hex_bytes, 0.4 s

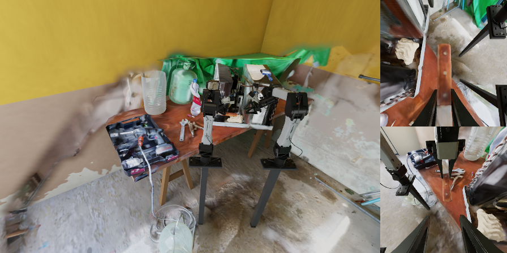R 395 638 1100, -86 50 4, 5 1 100, 55. L 245 667 1112, 54 84 1, -2 2 -100, 25. Camera 874, 0 58 82, 100 -1 0

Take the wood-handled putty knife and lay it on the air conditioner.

80080080080080080064F80580B8017ED8017FFFFF
